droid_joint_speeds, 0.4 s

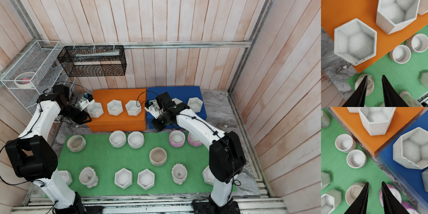R joints 32 103 87 -43 -9 -14, 374 -45 160, 35 41 -84, 74 -67 -2, 30. L joints 9 105 96 -65 19 42, 411 316 168, 31 -27 -91, -58 -81 4, 29. Camera -120 -64 885, 64 -1 -77, -3 -100 -1

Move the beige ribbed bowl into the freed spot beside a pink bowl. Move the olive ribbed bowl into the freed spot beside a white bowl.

[0.16, -0.32, -0.58, 0.27, 0.07, 0.09, 0.67, 0.17, -0.19, -0.48, 0.23, 0.05, 0.18, 0.67]
